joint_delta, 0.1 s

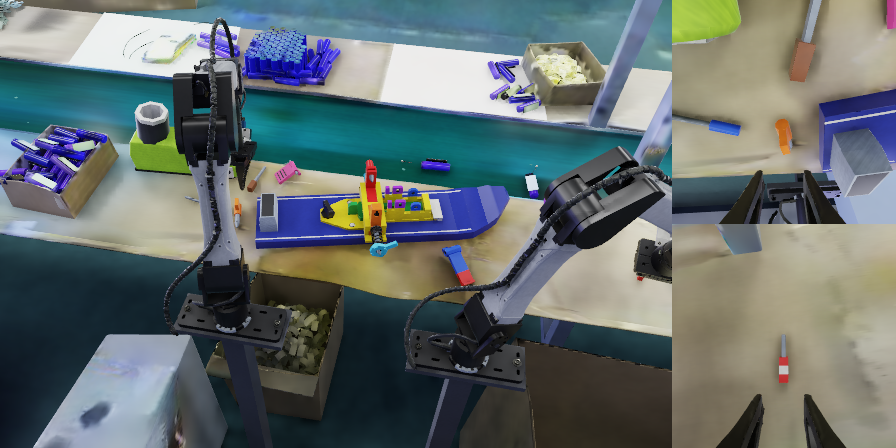R joints -65 109 74 -40 -24 -55, 229 -554 50, 46 -4 -89, -12 -99 -2, 34. L joints 15 111 85 -79 0 13, 285 297 75, -26 -6 -96, 4 -100 5, 33. Camera -579 -89 970, 66 12 -74, 19 -98 0

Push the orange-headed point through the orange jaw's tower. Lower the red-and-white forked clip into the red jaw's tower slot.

R519531506518523519501 L496502450548499501501
